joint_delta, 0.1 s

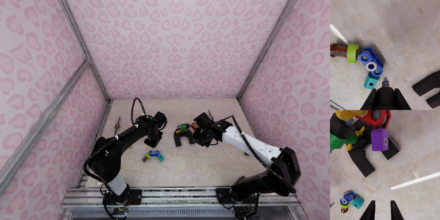R joints 36 83 66 -52 0 69, 261 -110 141, 28 22 -93, -49 -80 -34, 21. L joints -34 94 73 -63 -1 -93, 262 133 108, 9 -3 -100, 86 -51 9, 25. Camera -133 67 872, 66 0 -75, -1 -100 -1

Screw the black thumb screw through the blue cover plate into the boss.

R502500500500504502499 L504502474478513493475
